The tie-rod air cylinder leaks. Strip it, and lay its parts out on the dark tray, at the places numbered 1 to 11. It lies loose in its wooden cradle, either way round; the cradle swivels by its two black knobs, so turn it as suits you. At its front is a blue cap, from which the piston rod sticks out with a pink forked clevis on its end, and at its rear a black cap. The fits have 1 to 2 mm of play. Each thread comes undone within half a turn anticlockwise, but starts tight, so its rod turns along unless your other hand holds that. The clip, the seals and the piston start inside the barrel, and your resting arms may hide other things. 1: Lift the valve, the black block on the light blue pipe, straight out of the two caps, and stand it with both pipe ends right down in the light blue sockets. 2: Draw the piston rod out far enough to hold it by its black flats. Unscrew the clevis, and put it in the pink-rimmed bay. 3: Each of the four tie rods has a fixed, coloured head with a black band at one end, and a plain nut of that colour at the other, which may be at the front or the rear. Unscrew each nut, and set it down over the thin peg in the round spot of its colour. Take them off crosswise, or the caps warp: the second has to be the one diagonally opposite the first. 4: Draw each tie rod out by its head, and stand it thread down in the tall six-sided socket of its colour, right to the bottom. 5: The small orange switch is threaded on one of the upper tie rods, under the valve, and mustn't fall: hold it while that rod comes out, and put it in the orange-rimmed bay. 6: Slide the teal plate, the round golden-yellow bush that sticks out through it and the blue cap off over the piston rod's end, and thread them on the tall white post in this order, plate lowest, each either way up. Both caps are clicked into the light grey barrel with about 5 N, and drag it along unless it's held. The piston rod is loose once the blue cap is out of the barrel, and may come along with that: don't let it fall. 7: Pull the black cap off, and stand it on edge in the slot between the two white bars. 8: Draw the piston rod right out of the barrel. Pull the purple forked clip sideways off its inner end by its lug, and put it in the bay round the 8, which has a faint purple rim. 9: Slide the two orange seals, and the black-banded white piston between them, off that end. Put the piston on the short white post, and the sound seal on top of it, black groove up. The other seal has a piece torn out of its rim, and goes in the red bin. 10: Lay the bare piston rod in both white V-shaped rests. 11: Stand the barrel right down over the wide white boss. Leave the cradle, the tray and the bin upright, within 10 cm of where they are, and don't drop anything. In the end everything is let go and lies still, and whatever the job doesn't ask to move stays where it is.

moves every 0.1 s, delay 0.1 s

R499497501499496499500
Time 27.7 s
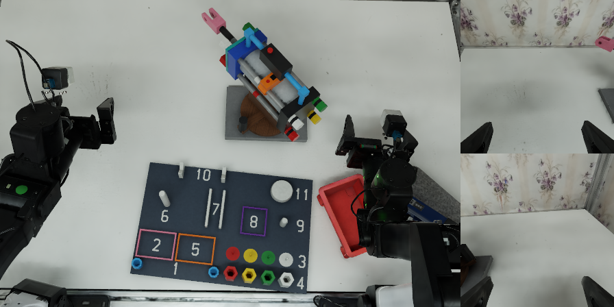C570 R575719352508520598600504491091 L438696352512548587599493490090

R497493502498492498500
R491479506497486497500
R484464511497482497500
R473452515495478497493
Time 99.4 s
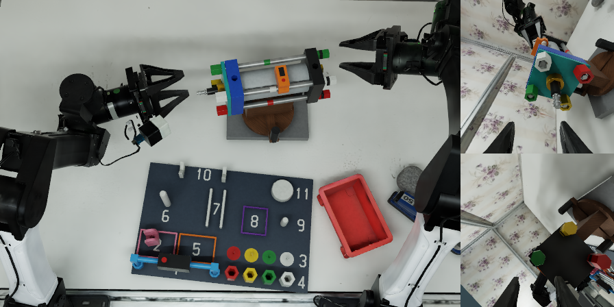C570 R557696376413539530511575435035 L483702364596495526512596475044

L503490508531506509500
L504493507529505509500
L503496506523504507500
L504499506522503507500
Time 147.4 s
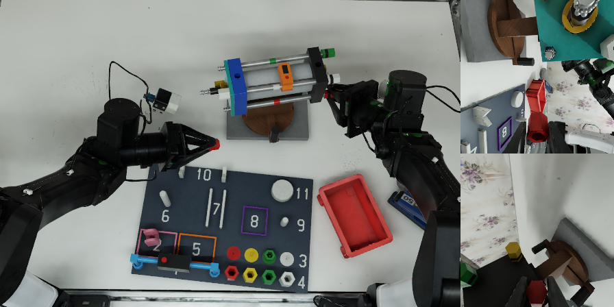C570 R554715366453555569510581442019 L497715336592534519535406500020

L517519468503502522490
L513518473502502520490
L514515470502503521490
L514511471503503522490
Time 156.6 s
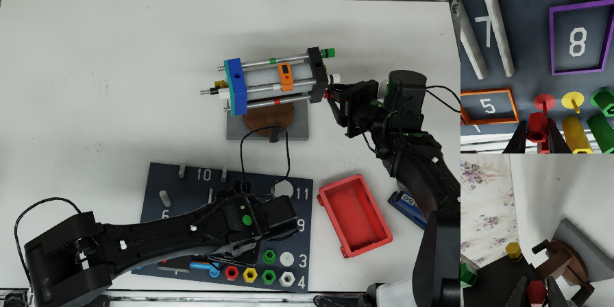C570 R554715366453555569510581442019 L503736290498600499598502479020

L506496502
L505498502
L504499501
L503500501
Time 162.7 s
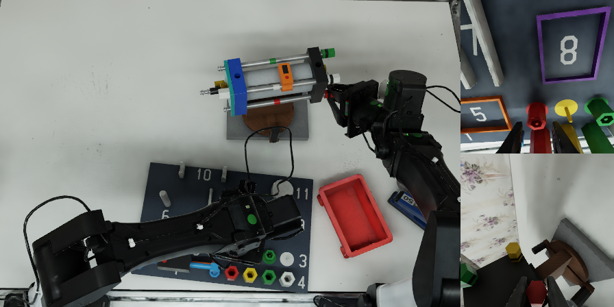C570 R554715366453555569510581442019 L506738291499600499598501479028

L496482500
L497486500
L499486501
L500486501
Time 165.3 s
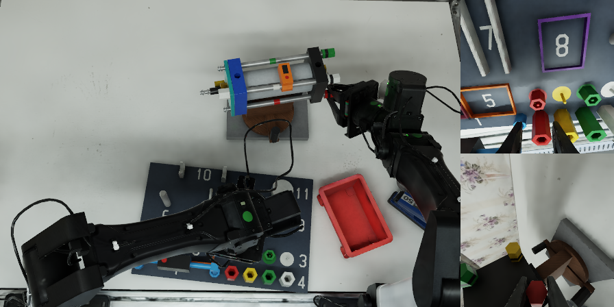C570 R554715366452554570509582443019 L505732290500600499598500479028

R506498502510500502490
R505498502511500502490
R505498502511500502490
R506498502507500501490
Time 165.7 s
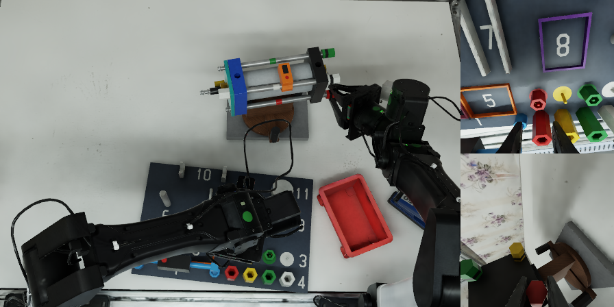C570 R556715366452546574508587451019 L505732290500600499598500479028

R506499502504499500490
R506500502498499499490
R505500503495499498490
R505500503492499497490
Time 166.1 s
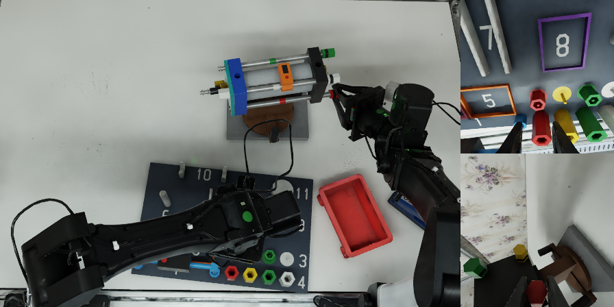C570 R557715366452544576507588453019 L505732290500600499598500479028

R505500503490499497490
R506501502492499498490
R506501502493499499490
R506501502499499500490
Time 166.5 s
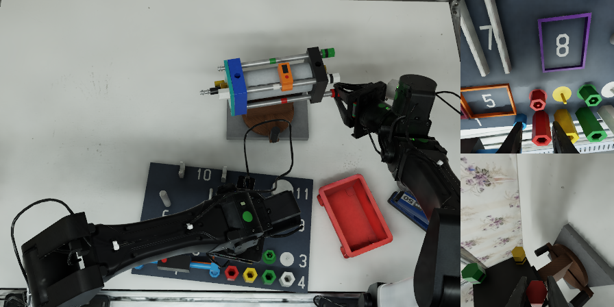C570 R558714367453551572509584446019 L505732290500600499598500479028

R504500503504499501490
R504499503508499502490
R504499503510499502490
R504499503510498502490
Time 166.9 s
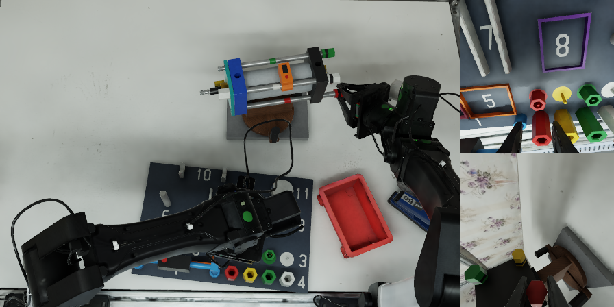C570 R560715367453549573508585449019 L505732290500600499598500479028

R504499503509498502490
R504500503503499501490
R504500503498499499490
R503501503494499498490
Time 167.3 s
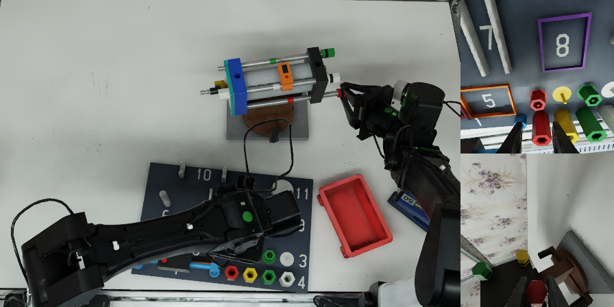C570 R561714367452543576507589454019 L505732290500600499598500479028

R504501503492499498490
R504501503492499498490
R505502502492499498490
R505502502493500498490
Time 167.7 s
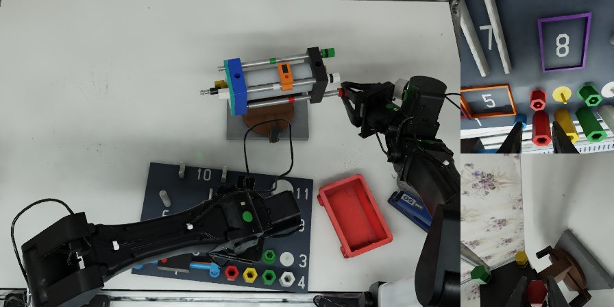C570 R562714367452549573508585449019 L505732290500600499598500479028

R505502502493500498490
R507501502495499499490
R509501503496499499490
R509501503
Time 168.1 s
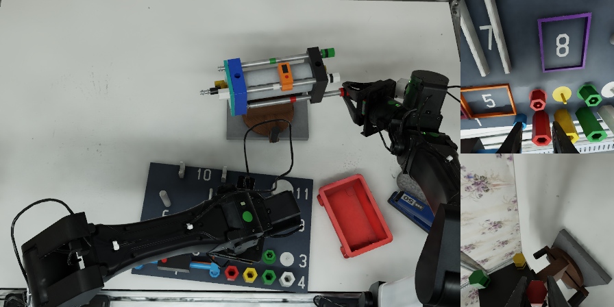C570 R563714367453553571509582444019 L505732290500600499598500479028

R505500503
R502500503
R501499503
R501499503
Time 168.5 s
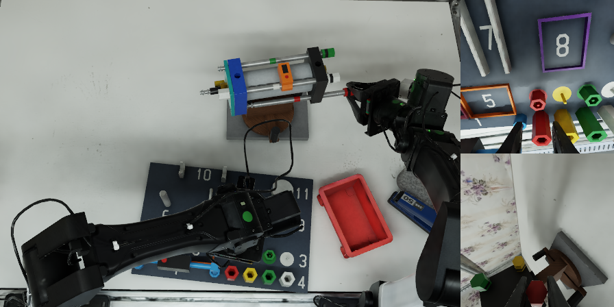C570 R565715367453554570509581443019 L505732290500600499598500479028

R501499503
R501500502
hold
hold
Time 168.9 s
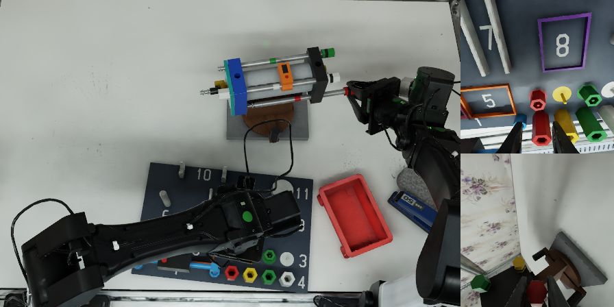C570 R565715368453555569510581442019 L505732290500600499598500479028

hold
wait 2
R503500501
R506500501
R508500502
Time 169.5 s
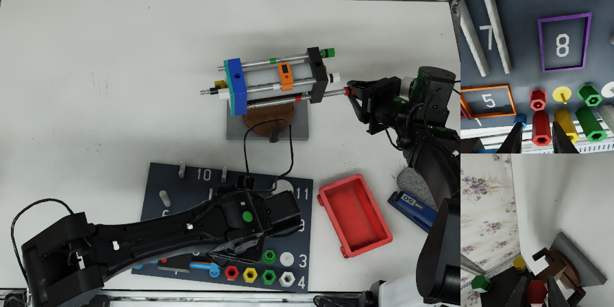C570 R565715368452555569510581443019 L505732290500600499598500479028

R507499502
R506499501
R507499502
R508499502
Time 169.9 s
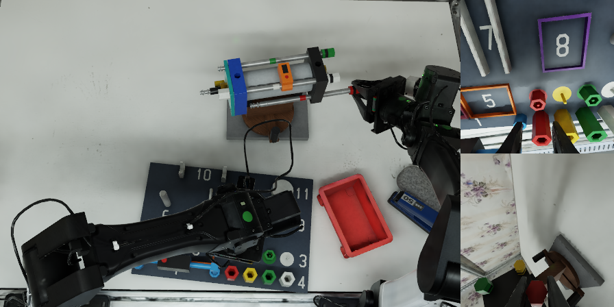C570 R568715368453555569510581442019 L505732290500600499598500479028

R507500502
R507499501
R508499502
R508499502
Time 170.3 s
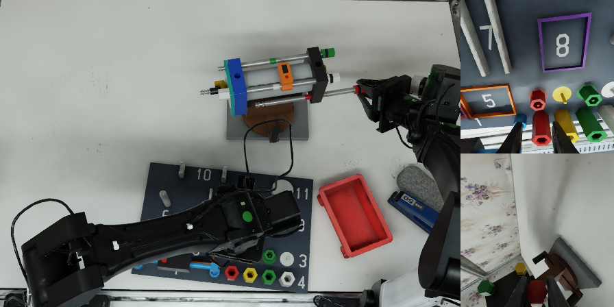C570 R570715369453555569510581442019 L505732290500600499598500479028

R507499501
R507499501
R507499501
R507500502
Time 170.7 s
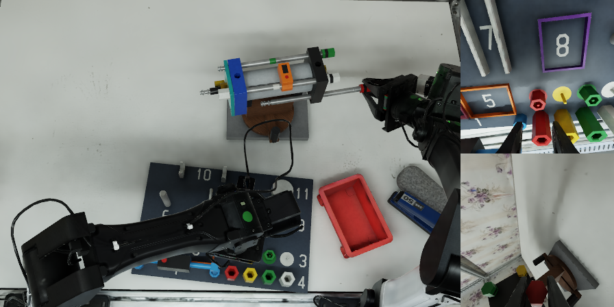C570 R573715369453555569510581442019 L505732290500600499598500479028

R506500501
R507499501
R508499501
R508499502
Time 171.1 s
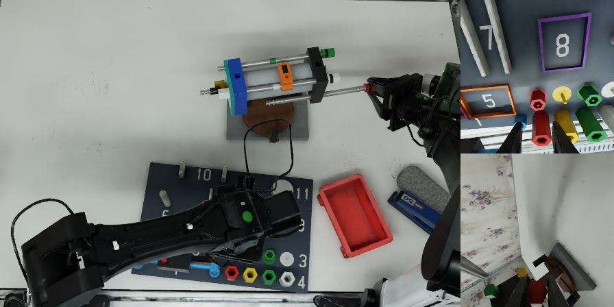C570 R576715370453555569510581442019 L505732290500600499598500479028

R506500501
R506500501
R507499501
R508499501
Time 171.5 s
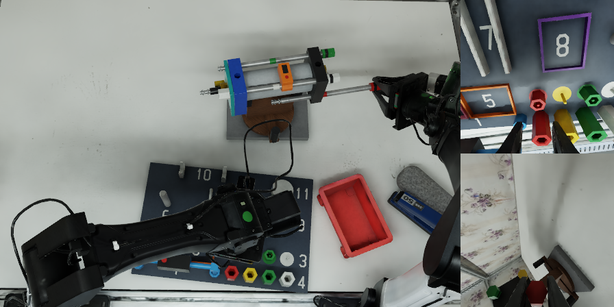C570 R578715370453555569510581443019 L505732290500600499598500479028

R506499501
R506500501
R506500501
R507500501
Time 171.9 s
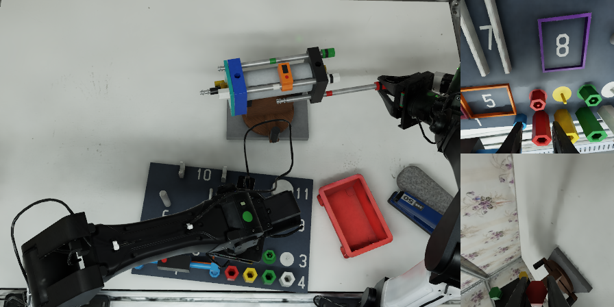C570 R581714371453555569510581443019 L505732290500600499598500479028

R507499501
R506499501
R507500501
R507500501
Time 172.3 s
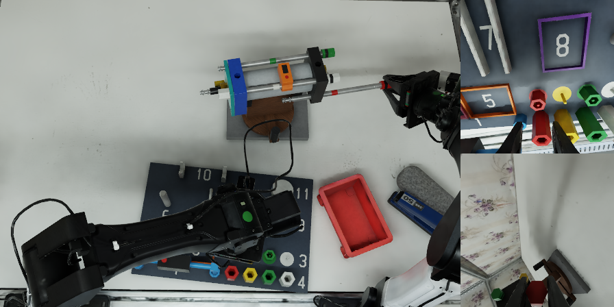C570 R584714371453555569510581443019 L505732290500600499598500479028

R506500501
R506500501
R506500501
R508500501
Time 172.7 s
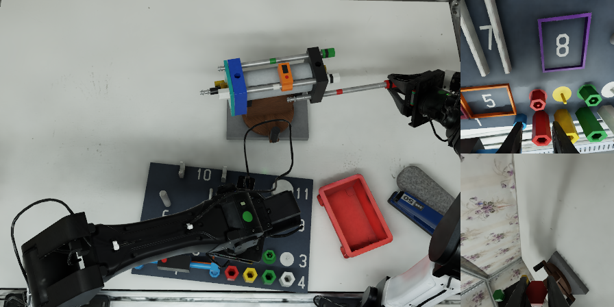C570 R586714372453555569510581443019 L505732290500600499598500479028

R507500501
R507499501
R506500501
R507500501
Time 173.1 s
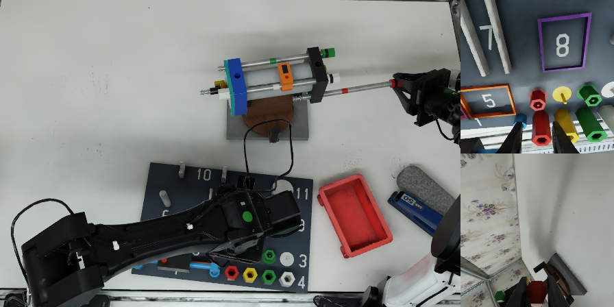C570 R589714372453555569510581443019 L505732290500600499598500479028

R507500500
R507500500
R507500501
R506500501
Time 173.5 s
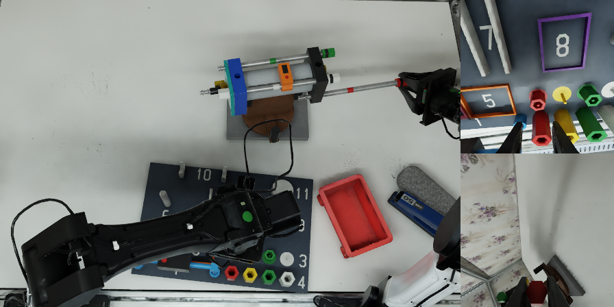C570 R592714372453555570510581443019 L505732290500600499598500479028

R505500501
R506500500
R507500500
R507500501
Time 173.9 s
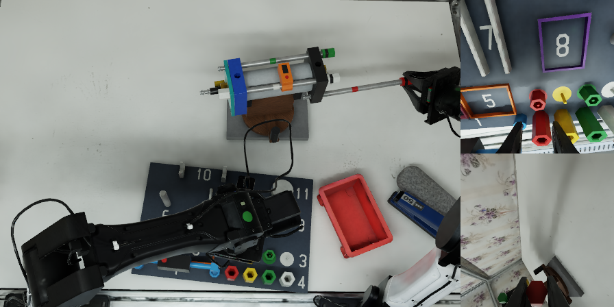C570 R594714373453555569511581443019 L505732290500600499598500479028

R506500500
R505501500
R506500500
R506500501
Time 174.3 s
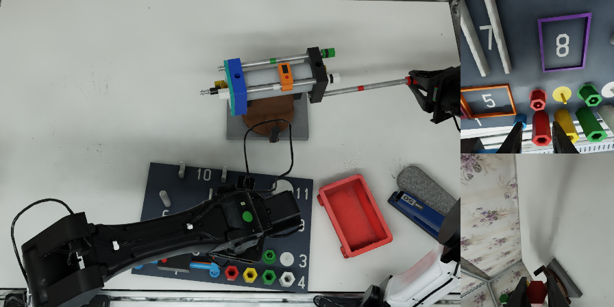C570 R597714373453555570511581443019 L505732290500600499598500479028

R505501500
R505501500
R506501500
R507501500
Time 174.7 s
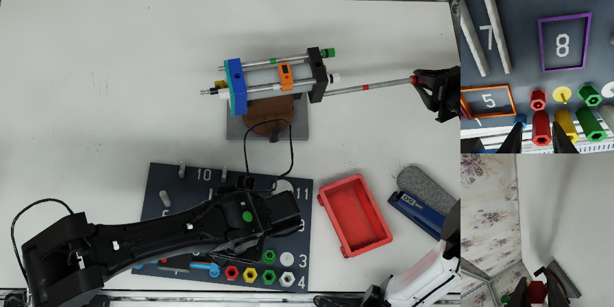C570 R600714374453555570511582443019 L505732290500600499598500479028

R506501500
R506501500
R505501500
R506501500
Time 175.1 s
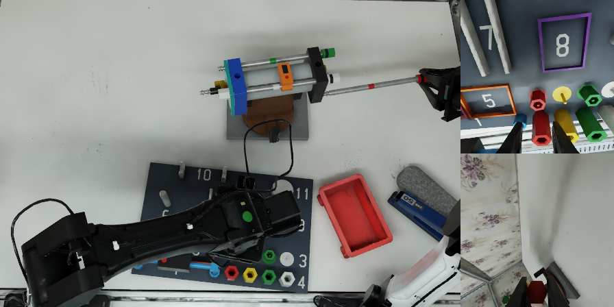C570 R602714374454555570511582443019 L505732290500600499598500479028

R505501500
R504502499
R503502498
R503502499499499503490
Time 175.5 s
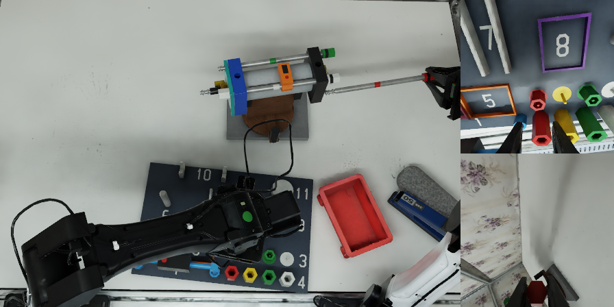C570 R606714375454555570511582443019 L505732290500600499598500479028

R503502499499499503490
R500502498499499503490
R497502497499498502490
R495501497499498502490
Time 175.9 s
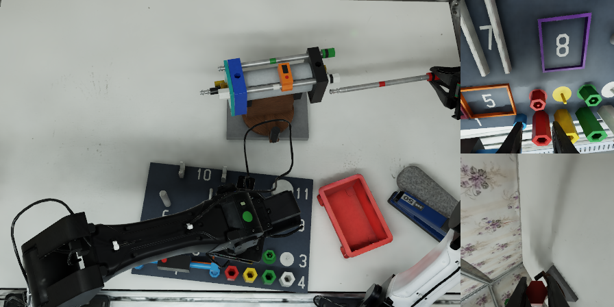C570 R608714375455555570511582443019 L505732290500600499598500479028

R495501498499498502490
R496501498499499503490
R496501498499499503490
R496501498
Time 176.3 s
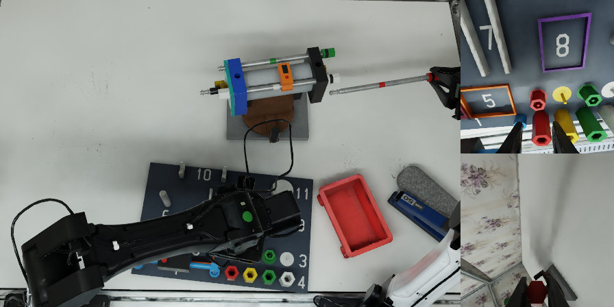C570 R608714375454555570511582443019 L505732290500600499598500479028

R497502498
R498501499
hold
hold
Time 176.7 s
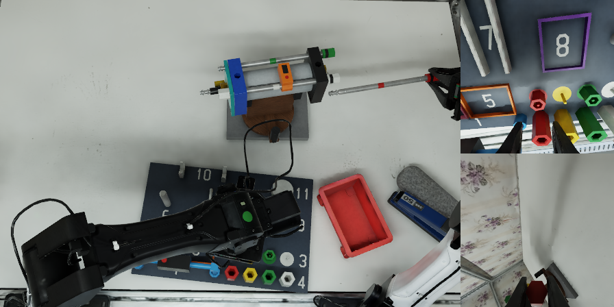C570 R607714375452554569510582443019 L505732290500600499598500479028

hold
R502499499502498498490 L496488493503500497500
R503496499505496495490 L493476485506501493500
R503496499505496494490 L492472485507501492500
R501493497507495493490 L493463484510502488500
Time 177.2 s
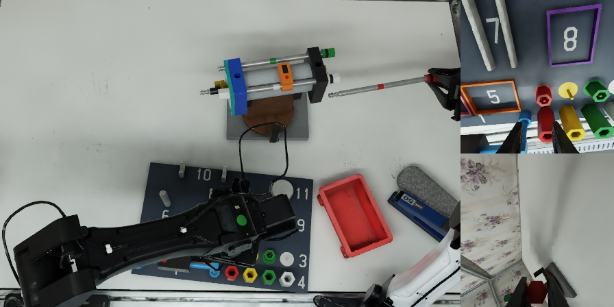C570 R607714375452554569512582444019 L502730288501600500598499478028

R498491494508494492490 L491462485511501486500
R496489491510493491490 L485464483512501486500
R495490492508494492490 L491472489510500489500
R488484487511493490490 L490473490510499486500
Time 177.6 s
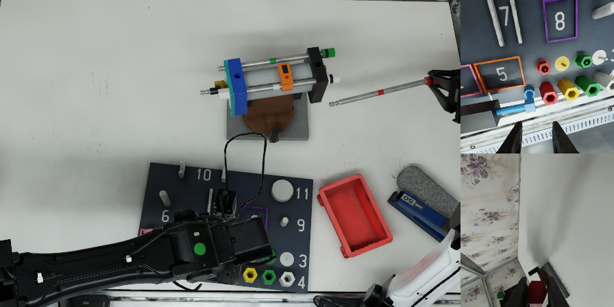C570 R607715373451554569518584448019 L497719282514599508596489474028

R482477483514491488490 L485475489510499485500
R479475479515491487490 L480475487510499485500
R475473478517490486490 L482471487510499482500
R471474476518490485490 L484474490510498481500
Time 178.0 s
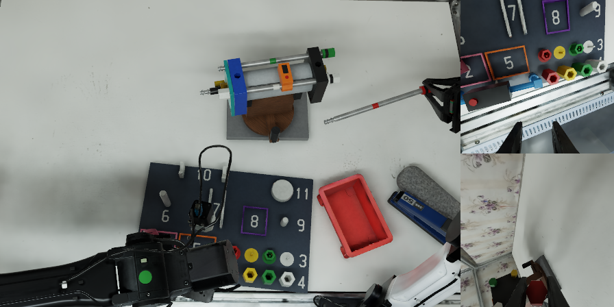C570 R602712367451552570528585455019 L490712276527595514593478472028

R467477474517489486490 L482481491509498482500
R465477474517490486490 L485484493507498483500
R466477475517490486490 L489485496506498483500
R466479473516491487490 L491487497506498484500
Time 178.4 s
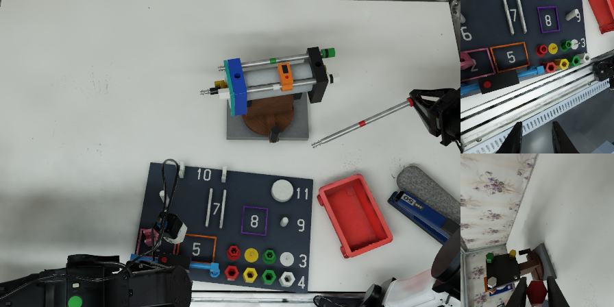C570 R592708358450550571540586468019 L482707272542589520589465470028

R476483482513493489490 L497490499505498488500
R476484481512494490490 L502491501503498492500
R474485479512493489490 L507493504503497494500
R468485472512493489490 L507494504502498495500
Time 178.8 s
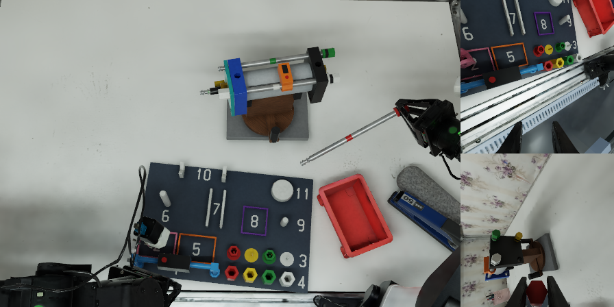C570 R583704351449547572549585480019 L479706271549584522585458469028

R476486480510495490490 L507495503502498496500
R478487480510496490490 L507495503502499496500
R477490479509496490490 L506495502502499497500
R471492472509495489490 L504497501
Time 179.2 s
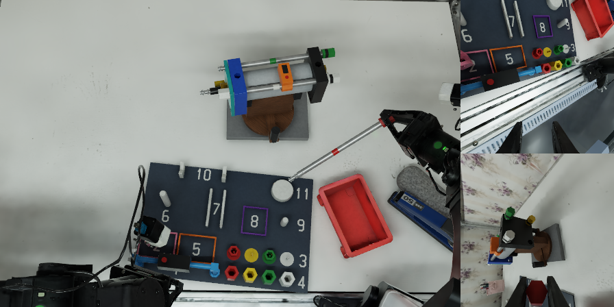C570 R574699344447544572556582491019 L480705272551583523585457470028

R479492480508497490490 L502498500
R480492479508498491490
R479495477507498491490
R473495471507497490490
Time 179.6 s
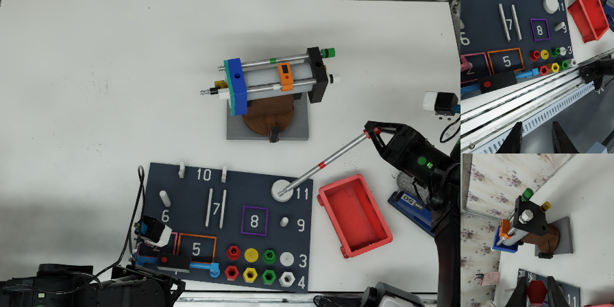C570 R565695337445542573562578501019 L480705272552582524584456470028

R481495479506499492490
R482496480506500492490
R482498479505500492490
R475497473505499491490
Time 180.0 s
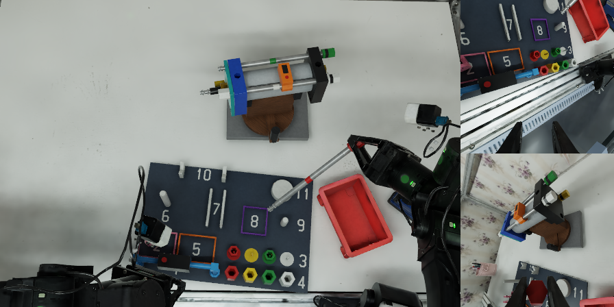C570 R556692329444540572567573512019 L480705272552582524584456470028

R485496481504501493490
R486497482504502493490
R485499481504503493490
R478497476506501492490
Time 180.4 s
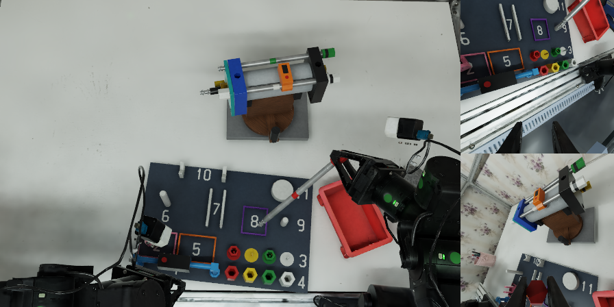C570 R547688322442539571571567521019 L480705272552582524584456470028

R487497482505503493490
R491495486506505493490
R490495487505506493490
R482489480509504492490
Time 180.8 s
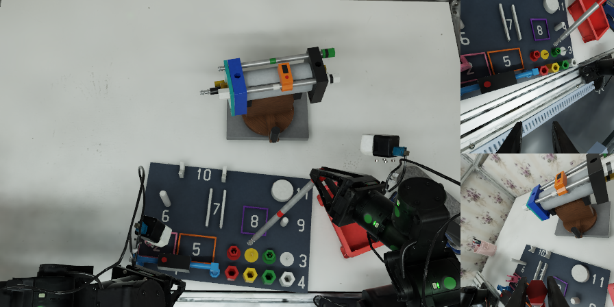C570 R538687313439540568573561529019 L480705272552582524584456470028

R491486488509506495490
R495481492510509495490
R495477494512510496490
R485473484514506495490
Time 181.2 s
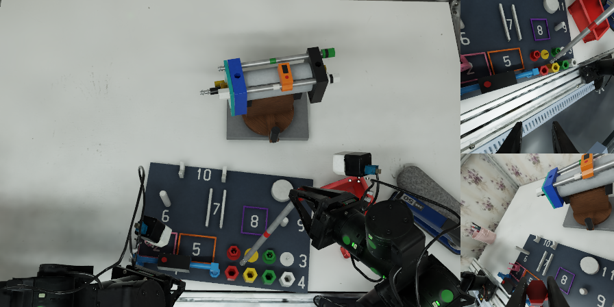C570 R529687305437543565576554537019 L480705272551582524585456470028

R493477493512508498490
R496478498512511498490
R495477498512511497490
R484473487514506496490
